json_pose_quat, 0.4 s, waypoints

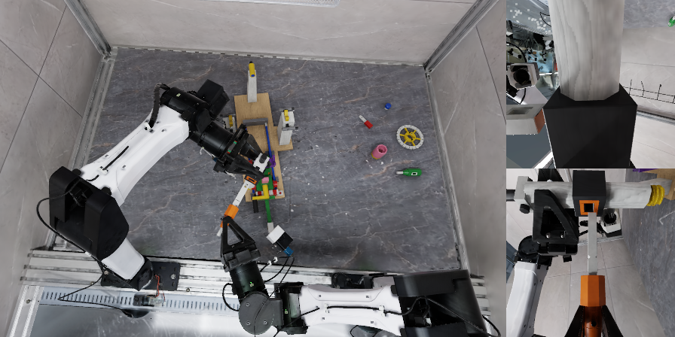R 115 69 226, 91 41 -2, -8 15 -99, 15. L 234 5 254, -42 -88 -23, 91 -41 -11, 28. Camera 23 20 829, 34 1 -94, 6 -100 1
{"right": {"position": [0.115, 0.069, 0.226], "rotation": [0.619, -0.564, 0.436, -0.331], "gripper": 0.015}, "left": {"position": [0.234, 0.005, 0.254], "rotation": [0.301, 0.640, 0.451, -0.544], "gripper": 0.028}}

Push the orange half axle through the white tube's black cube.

{"right": {"position": [0.119, 0.067, 0.226], "rotation": [0.605, -0.564, 0.441, -0.348], "gripper": 0.000}, "left": {"gripper": 0.014}}
